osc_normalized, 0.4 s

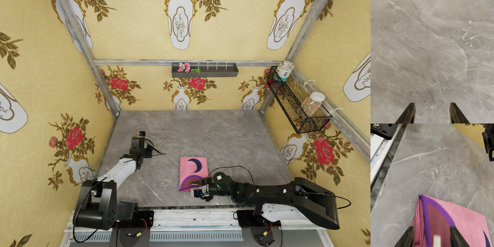R 125 7 79, 21 85 -49, 87 6 48, 40. L 350 284 84, 69 1 -72, 1 -100 -1, 39. Camera -122 50 877, 64 0 -77, -1 -100 0

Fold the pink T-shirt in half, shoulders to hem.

[-0.092, -0.062, 0.150, -0.002, 0.324, 0.000, 0.12, 0.000, 0.000, 0.000, 0.000, 0.000, 0.000, 0.12]
